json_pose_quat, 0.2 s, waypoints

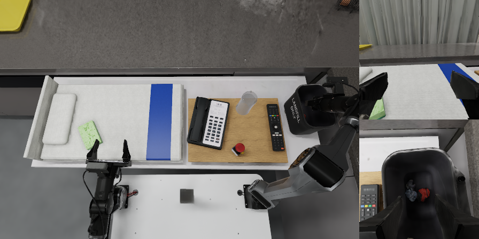R 339 -531 176, 43 -3 -90, -3 -100 2, 50. L 190 280 192, 100 -4 3, -3 -100 -4, 99. Camera 13 -9 933, 34 3 -94, -1 -100 -4
{"right": {"position": [0.339, -0.531, 0.176], "rotation": [0.013, 0.975, -0.014, 0.222], "gripper": 0.050}, "left": {"position": [0.190, 0.280, 0.192], "rotation": [0.003, -0.695, 0.027, -0.718], "gripper": 0.099}}

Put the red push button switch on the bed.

{"right": {"position": [0.326, -0.511, 0.204], "rotation": [0.013, 0.974, -0.013, 0.225], "gripper": 0.051}, "left": {"rotation": [0.002, -0.695, 0.027, -0.718]}}
